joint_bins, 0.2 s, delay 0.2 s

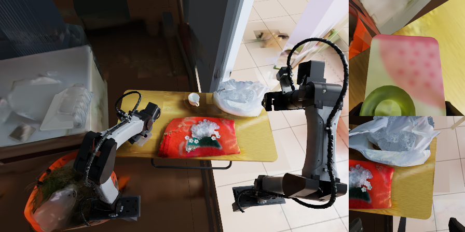R joints -13 76 99 -85 -7 -11, 270 -350 317, 49 1 -87, 0 -100 -2, 93. L joints -30 100 64 -48 -33 -79, 327 229 70, 35 43 -83, 77 -63 -1, 83. Camera -141 48 968, 51 -2 -86, -8 -100 -2

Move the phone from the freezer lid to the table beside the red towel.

128 128 128 128 128 128 255 126 134 127 133 128 124 163
